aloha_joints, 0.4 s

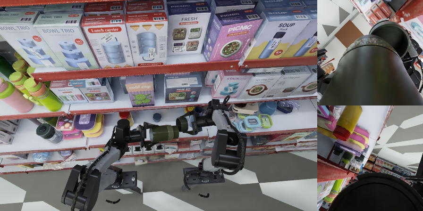R joints -12 86 51 -58 -57 57, 249 -142 321, 14 82 -55, -91 -11 -40, 81. L joints -20 64 16 21 59 -114, 194 8 341, 14 -96 -23, 75 -5 66, 85. Camera -119 -1 1181, 50 -1 -87, -5 -100 -2
[-0.348, 1.125, 0.283, 0.375, 1.027, -1.984, 0.92, -0.217, 1.501, 0.882, -1.019, -0.987, 0.988, 0.87]

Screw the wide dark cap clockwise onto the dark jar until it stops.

[-0.372, 1.170, 0.293, 0.539, 0.928, -1.992, 0.70, -0.217, 1.500, 0.882, -1.019, -0.988, 0.988, 0.66]
